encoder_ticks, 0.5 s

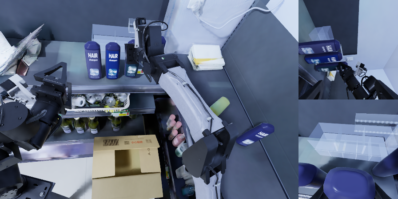R joints 40 132 134 -32 10 5, 518 82 256, 75 40 -52, 47 -88 0, 56. L joints -46 38 26 16 -48 -84, 270 224 303, 100 6 4, -4 -8 100, 86. Camera -1 2 698, 58 -4 -82, 21 -96 20
2498,3553,3570,1679,2163,2106,56,1530,2482,2339,2233,1497,1097,86

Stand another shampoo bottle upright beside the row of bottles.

2504,3547,3512,1732,2169,2110,15,1530,2482,2339,2233,1497,1097,86
